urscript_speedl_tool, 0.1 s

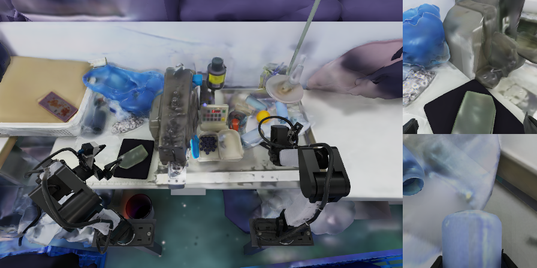R 374 894 508, 53 61 59, 73 2 -68, 45. L -349 784 395, 63 24 74, 77 -1 -64, 91. Camera 930, -1 85 52, 100 1 0

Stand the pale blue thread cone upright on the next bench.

speedl(in_tool([0.026, 0.107, -0.050, -0.01, -0.46, -0.49]), a=5) # right
rq_move(166) # right
speedl(in_tool([0.000, 0.000, 0.000, 0.00, 0.00, 0.00]), a=5) # left
rq_move(0) # left
